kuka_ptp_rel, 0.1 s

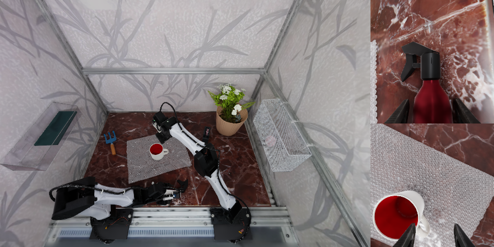R joints 42 136 133 -64 -1 -1, 411 64 132, 28 26 -92, 67 -74 -1, 49. L joints -72 83 22 13 -8 26, 120 5 28, 33 -59 -74, -93 -4 -38, 58. Camera -117 -71 939, 62 0 -78, 0 -100 0

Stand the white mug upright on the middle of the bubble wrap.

R: PTP_REL {A1 -0.03, A2 0.02, A3 -0.05, A4 0.08, A5 -0.13, A6 -0.18}
R: GRIP(50.0)
L: GRIP(58.4)
